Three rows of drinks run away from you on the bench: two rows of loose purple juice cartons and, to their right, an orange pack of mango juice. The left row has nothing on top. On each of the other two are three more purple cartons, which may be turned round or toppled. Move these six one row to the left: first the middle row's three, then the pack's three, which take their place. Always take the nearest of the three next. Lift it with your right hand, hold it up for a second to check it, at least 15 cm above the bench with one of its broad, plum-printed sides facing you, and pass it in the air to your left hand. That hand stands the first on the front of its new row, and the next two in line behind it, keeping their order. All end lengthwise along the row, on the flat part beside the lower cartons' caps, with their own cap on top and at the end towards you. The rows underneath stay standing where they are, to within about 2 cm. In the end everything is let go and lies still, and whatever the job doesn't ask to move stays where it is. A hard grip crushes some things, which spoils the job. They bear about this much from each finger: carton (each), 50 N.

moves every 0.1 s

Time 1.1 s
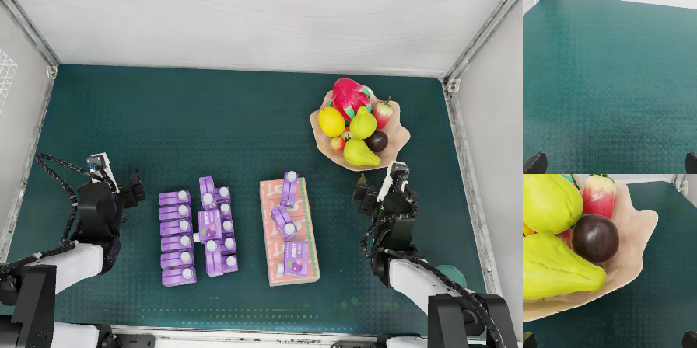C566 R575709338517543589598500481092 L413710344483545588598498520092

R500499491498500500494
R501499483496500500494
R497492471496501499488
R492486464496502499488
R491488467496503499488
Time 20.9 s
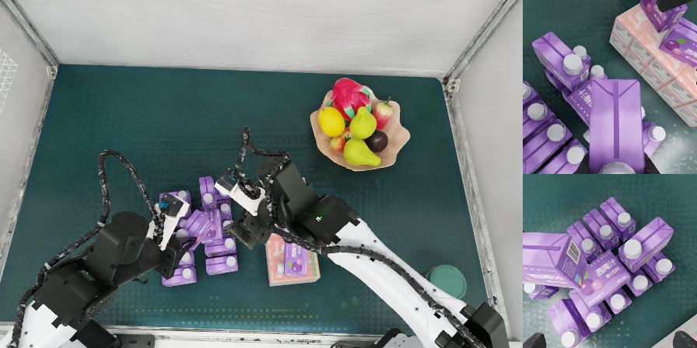C566 R489685308435573522546514588080 L466686299552569551580481443029

R492501494510520501500 L475507499500464507500
R493501494510520501500 L474506498501463507500
R494500495510520502500 L474505497502463506500
R494500495510520502500 L473503496503463506500
R493499494510520502500 L473501496504463506500
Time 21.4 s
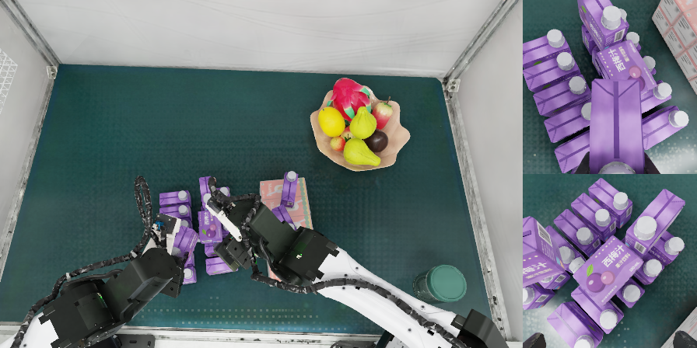C566 R485692301446576536561506579081 L460691292526576559595490470029

R492499493510520503500 L474500496504463506500
R491501493509517503500 L477497496505464505500
R491505495508515503500 L480494496506465503500
R493503500506512503500 L483492501508472502500
R494506505505509503500 L486495502508478502500
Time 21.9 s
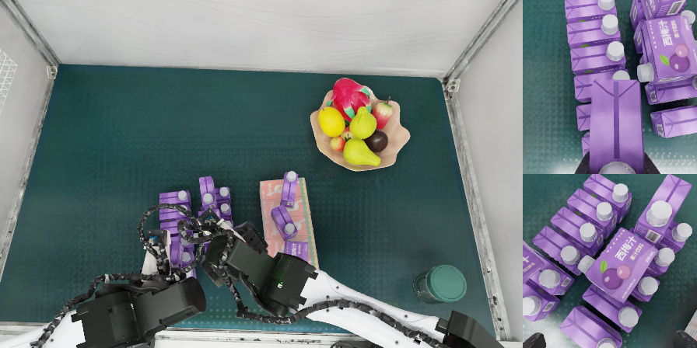C566 R482695296454576546572501570081 L455694286502580560600498500029

R495506507505507503500 L489499503509483503500
R495506507505505504500 L493501503508487504500
R495505505505503503500 L495500504508489504500
R495502504504503503500 L494499506508491503500
R495500504504502503500 L494499507509494503500
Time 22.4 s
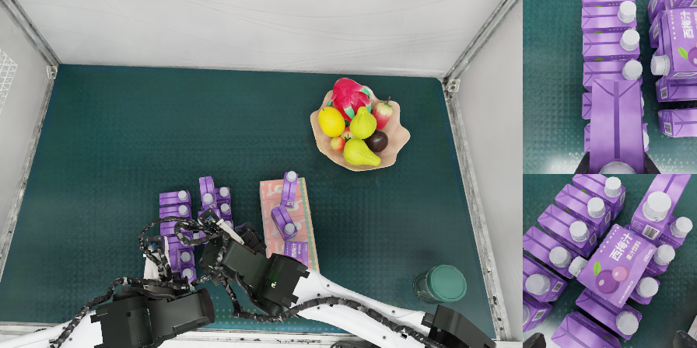C566 R481699297456576548574500567081 L455697283496580560600498509029

R495499503504502503500 L494501508509495504500
R496499503504502503500 L493503507509496505500
R496500503504502503500 L493505508508497505500
R496499503504502503500 L494502508508497504500
R497498503504501503500 L495499509509497504500
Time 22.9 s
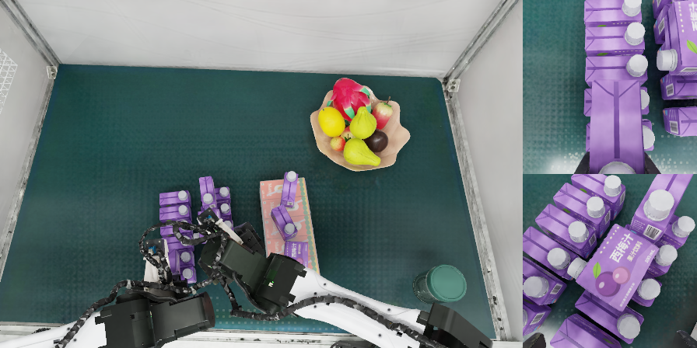C566 R481700298457576548575500567081 L454699283495580560599499510030

R498498502504501503500 L496497510509497504500
R498498502504501503500 L495497510509497504500
R498497502504501503500 L494497510508497504500
R497496502504501503500 L494497510508497504500
R497494502503501503500 L495497509508497504500
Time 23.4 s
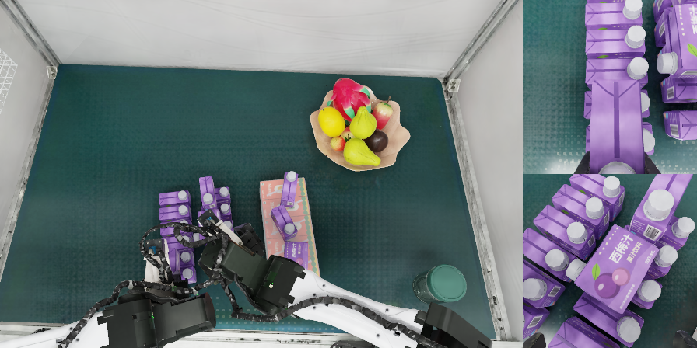C566 R481701298456574550575499566081 L454699283493579562599500511030

R498495501502501502500 L496496508507498503500
R500496501 L497496506505499502500
R501497500 L498496504503500501500
R501498499 L499498502
R501498499
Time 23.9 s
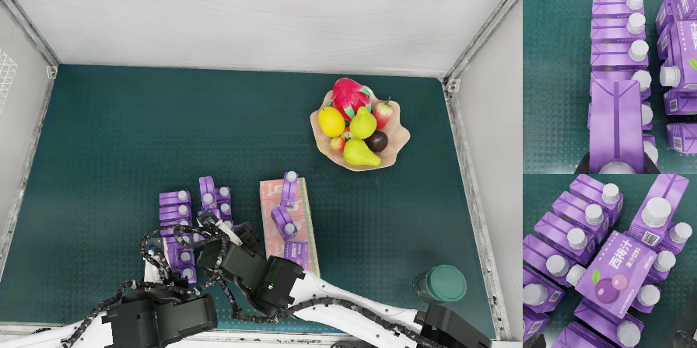C566 R480700298456573552576499566081 L454698285491575566599501513030

R501498499
R501498499
R501498499
hold
hold
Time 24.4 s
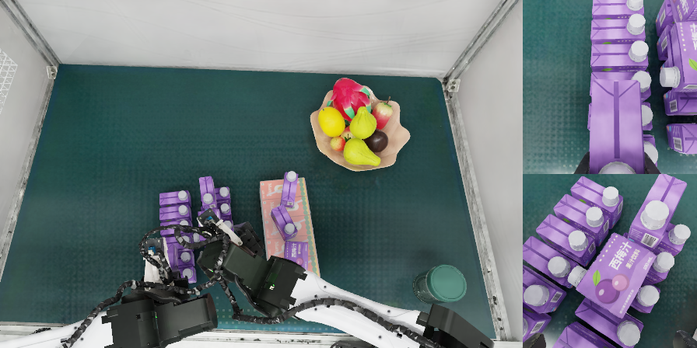C566 R480699298455573552576500565081 L454698285491575566599501512030

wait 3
L501505499500500499500
L502509499500499498500
L501515499
L501517499
L501516499
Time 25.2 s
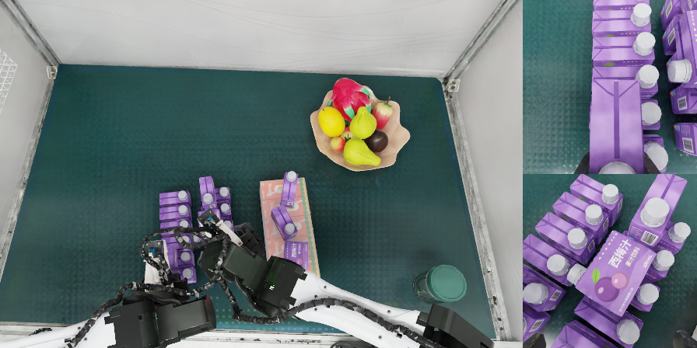C566 R480699298456573552576499565081 L452703285491575566599502512030

L501514498500499499500
L502509499
L503505499
L503503500500499499520
L502502499500499499520
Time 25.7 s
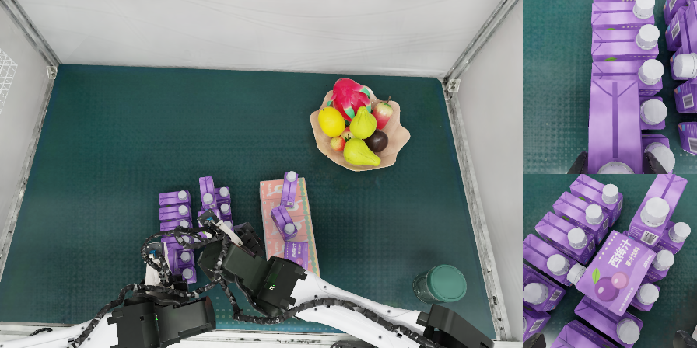C566 R480699298456573552576499565081 L453705285491575566599501512042

L502502499500499500512
L501503499
L500502499
hold
L497493498499500501500
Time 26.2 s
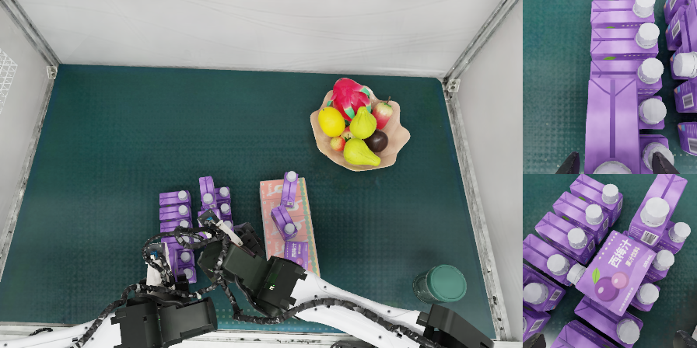C566 R480699298456573552576499565081 L453705285491575566599501513048

L494487498499500503500
L489473496496502505500
L486461494495504505500
L487465494494504504500
R500500501500503500500 L477470490491507505500
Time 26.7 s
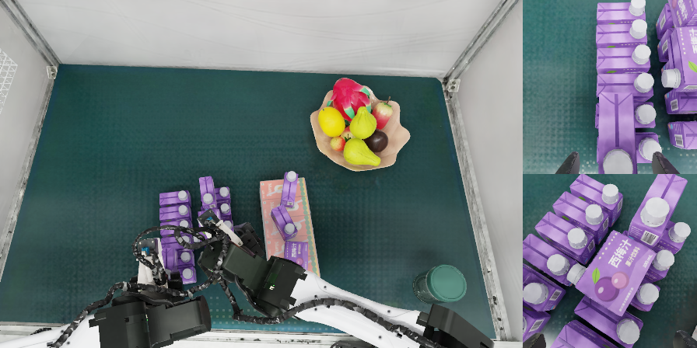C566 R480699298456573552576499565081 L451695284492575566599501511048

R500500501500506500500 L469475488488509507500
R501500501500507500500 L469475487488510505500
R500500502501512499500 L466477486490510503500
R500499504501516499500 L463482486491511503500
R498498504501516499500 L466487487492509502500
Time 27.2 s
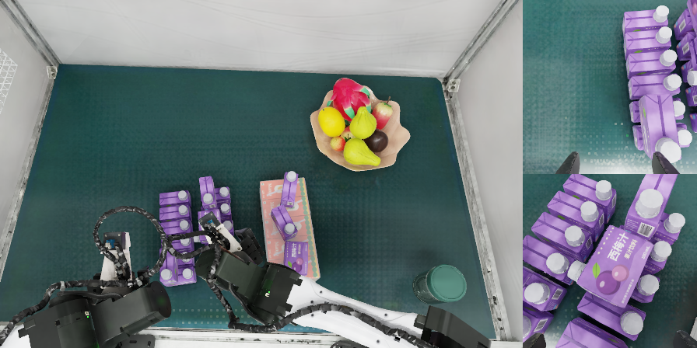C566 R481699296460573555580500559081 L440686283494579562600502506048

R497500504501519499500 L469488487494508501500
R498502504501521498500 L474489488494508500500
R498502503501519498500 L482492491495507500500
R498502502501521497500 L487492493497505499500
R498501502501523497500 L493493495498504498500
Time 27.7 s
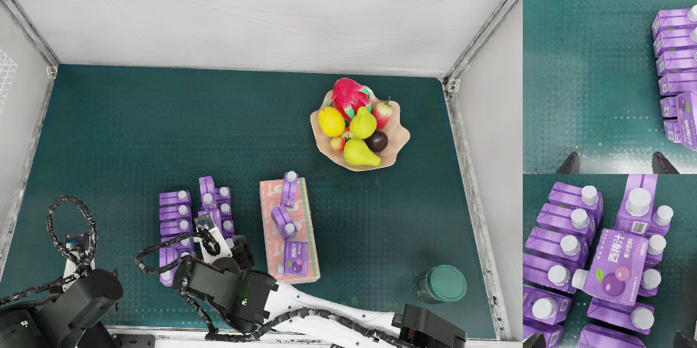C566 R478698295470573561590501543081 L426682281493580559600503508048

R494501502502520498500 L498493497499504497500
R496502502502516498500 L502493498500504496500
R499503504502513497500 L507494498500506496500
R498502505502511497500 L508494499500505496500
R498505507502508497500 L507494499500504496500
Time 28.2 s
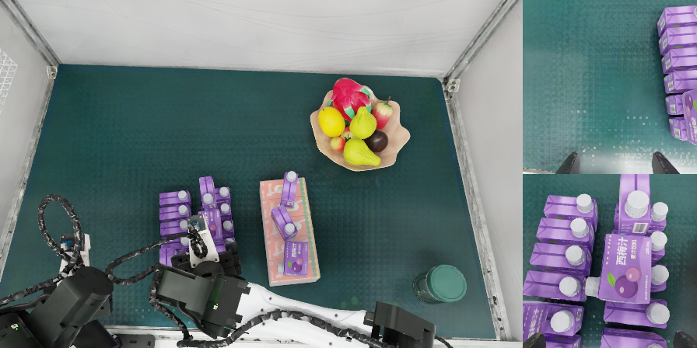C566 R473697294480573565596503526081 L424682280493581558600504507048

R501509507502506496500 L507494500500503496500
R502512509502505495500 L505495500500503497500
R502510509502505495500 L504498500
R501507509503504496500 L502499500
R502504508503503497500 L501499501
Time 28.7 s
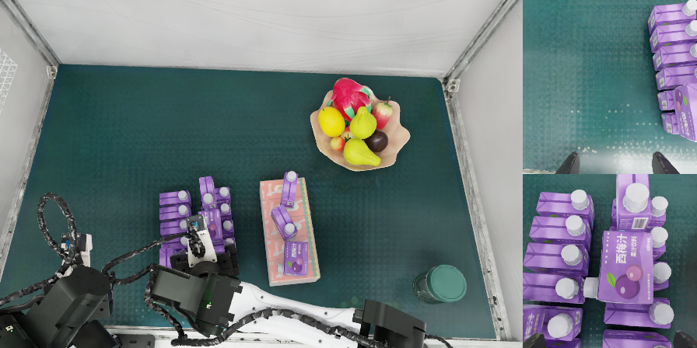C566 R473699294483574565597501523081 L425681280497582558600501504048

R502503508503503497500 L501499501
R502503508503503497500 L501498501
R502503508503503497500 L500498502
R502503506502502497500 L500499502
R501502504
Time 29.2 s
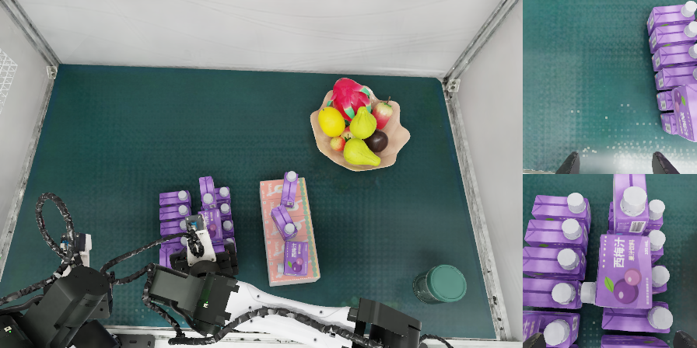C566 R473700295486573567598499522081 L426681280497582558600501504048

R501501502
hold
hold
hold
R499506506500501501500
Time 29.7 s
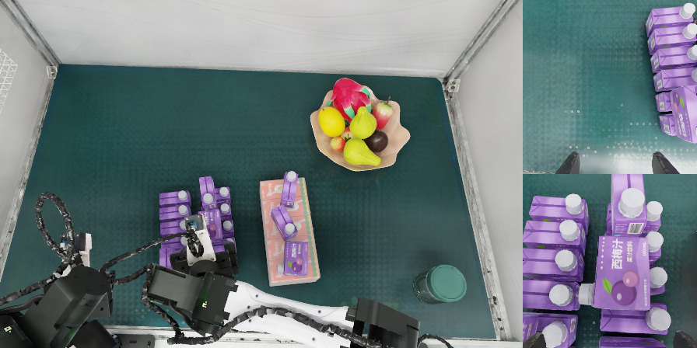C566 R473700296487572568598498521081 L426680280497581558600500504048

R497511512500503502500
R496520519500505502500
R495527523500506501500
R496524520500505501500
R496517516500503502500
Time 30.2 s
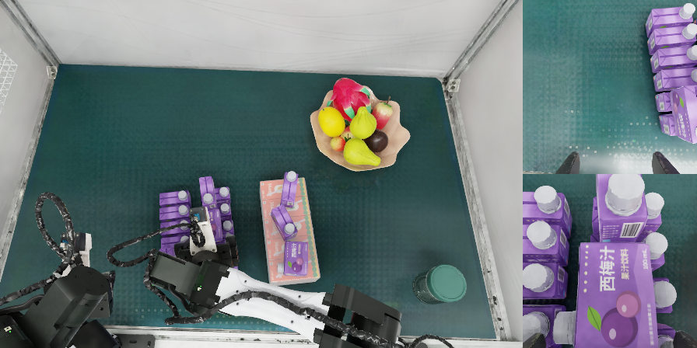C566 R474709302493574567599495515081 L426680280497581558600500504048

R495504509501502503500
R494499504501501504500
R495498502501500503500
R496499501
R496499501500500502494
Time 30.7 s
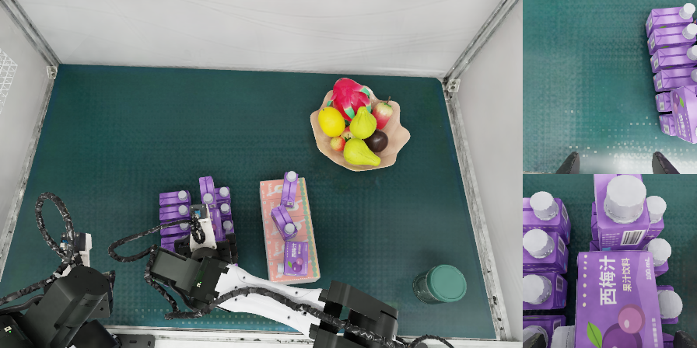C566 R473710304493573568599497514079 L426680280497581558600500504048

R497500501500500502494
R498500501500500502488
R498500500500500501488
R499501500500500501488
R500501500500500500488
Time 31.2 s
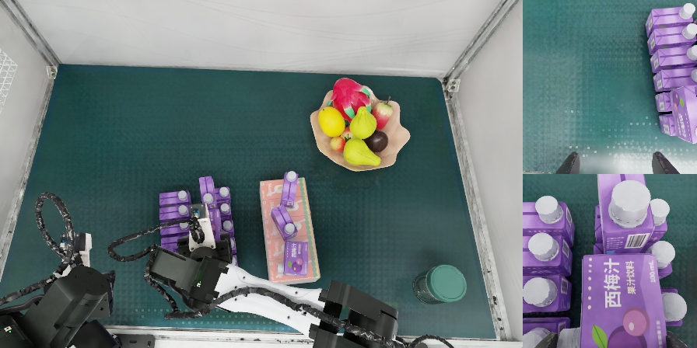C566 R472710304492572568599498514063 L426680280497581558600500504048

R501501500500500500488
R500501500500500500488
R501501500500500500488
R501501500500500500494
R501501500500500500494
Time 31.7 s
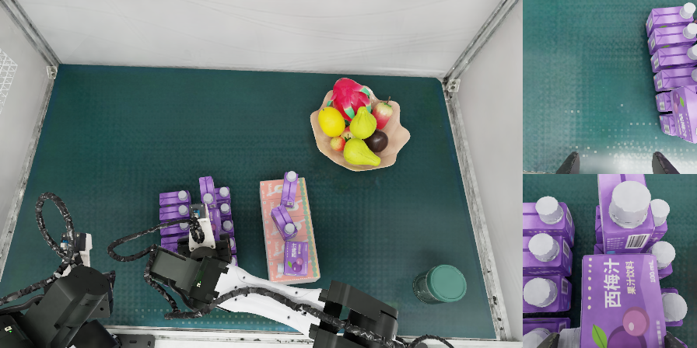C566 R472710304492572568599498514061 L426680280497581558600500504048

R503495497499500498494 L500500500500500500524
R506489494499500497504 L500500500500500500524
R506474493502499497500 L504499503501502498512
R505459493505499498500 L509497506502504496500
R504453495506499500500 L511496507503506495500
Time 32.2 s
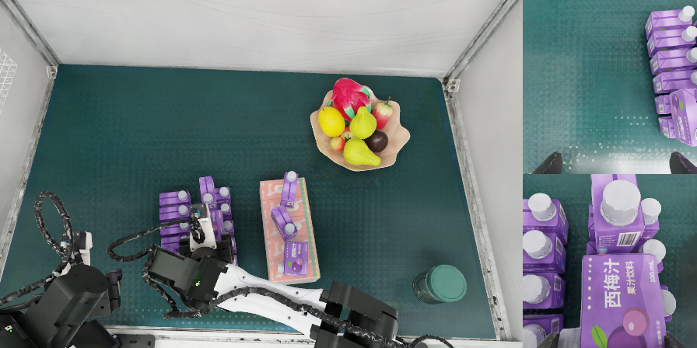C566 R474708304495573568599495514061 L426680281498581559600500504072

R499440499514495501500 L519494511504509492500
R498432504522492502500 L524492515505512488500
R498433507527490501500 L530488520508514484500
R500439509530489501500 L535484524510516482500
R502446509531489499500 L539481526512518480500
